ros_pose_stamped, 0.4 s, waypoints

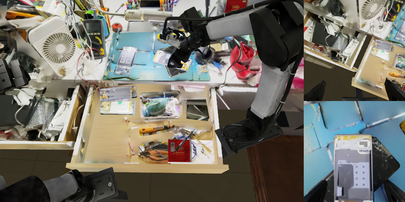R 403 -164 33, 37 38 -85, 73 -68 1, 88. L 276 353 305, 49 1 -87, 1 -100 -1, 92. Camera -110 69 714, 45 -10 -89, -32 -94 -6
right_pose: {position: {x: 0.4031, y: -0.1640, z: 0.0334}, orientation: {x: -0.880, y: -0.386, z: -0.255, w: 0.105}}
right_gripper: {position: 0.0883}
left_pose: {position: {x: 0.2763, y: 0.3527, z: 0.3051}, orientation: {x: -0.967, y: -0.003, z: -0.253, w: 0.003}}
left_gripper: {position: 0.0918}

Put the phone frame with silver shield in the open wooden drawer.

right_pose: {position: {x: 0.3891, y: -0.1597, z: 0.0114}, orientation: {x: -0.879, y: -0.392, z: -0.241, w: 0.122}}
right_gripper: {position: 0.0888}
left_pose: {position: {x: 0.2763, y: 0.3527, z: 0.3052}, orientation: {x: -0.967, y: -0.002, z: -0.253, w: 0.003}}
